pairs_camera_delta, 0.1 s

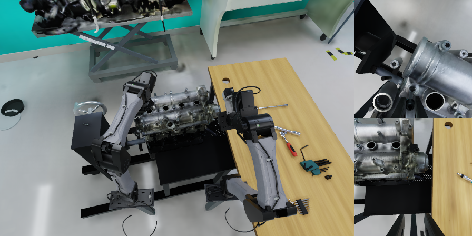R 195 -1 759, -9 -9 99, 98 -17 8, 27. L -175 -41 904, -23 21 95, 77 -56 31, 12. Camera 981, -2 -51 -86

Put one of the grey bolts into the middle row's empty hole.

R: grip=+1 | L: position x=+1 y=+2 z=+5 rotation rx=-0.5 ry=+0.0 rz=+0.0 grip=-12
